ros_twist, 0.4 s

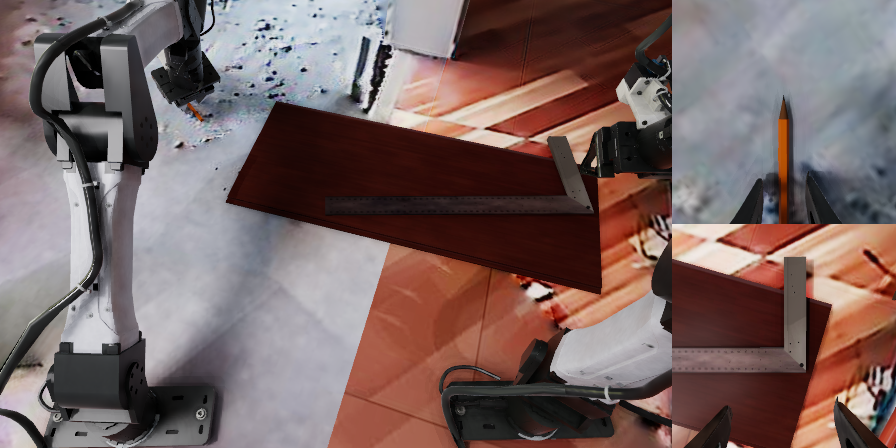R 298 -402 131, 42 1 -91, 0 -100 -1, 70. L 561 265 17, 29 22 -93, 59 -80 0, 28. Camera -106 2 617, 54 -2 -84, -2 -100 1

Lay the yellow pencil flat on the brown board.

right_twist: {linear: {x: 0.000, y: 0.000, z: 0.000}, angular: {x: 0.00, y: -0.01, z: 0.00}}
right_gripper: {position: 0.071}
left_twist: {linear: {x: 0.001, y: 0.000, z: 0.002}, angular: {x: 0.00, y: 0.00, z: 0.00}}
left_gripper: {position: 0.028}
